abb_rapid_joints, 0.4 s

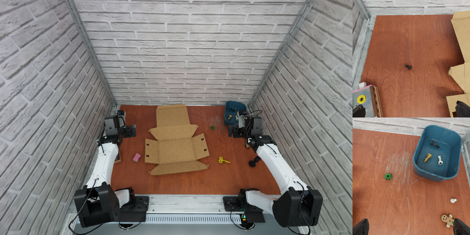R joints 2 67 55 -27 4 -4, 360 -300 219, 76 -3 -65, 4 -100 9, 94. L joints 11 68 54 -25 5 7, 358 352 211, 76 6 -65, 4 -100 -4, 93. Camera -124 64 901, 63 -1 -78, 0 -100 1
T_ROB_R: MoveAbsJ [2.3,67.5,55.2,-27.3,3.7,-4.0], vmax, fine, tool0;
T_ROB_R: g_MoveTo 94.0;
T_ROB_L: MoveAbsJ [10.8,68.3,53.7,-25.4,4.6,7.3], vmax, fine, tool0;
T_ROB_L: g_MoveTo 93.5;

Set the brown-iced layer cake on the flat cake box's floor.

T_ROB_R: MoveAbsJ [0.3,75.1,73.4,-58.0,-2.9,-9.3], vmax, fine, tool0;
T_ROB_L: MoveAbsJ [12.7,75.9,72.4,-58.2,7.7,16.1], vmax, fine, tool0;
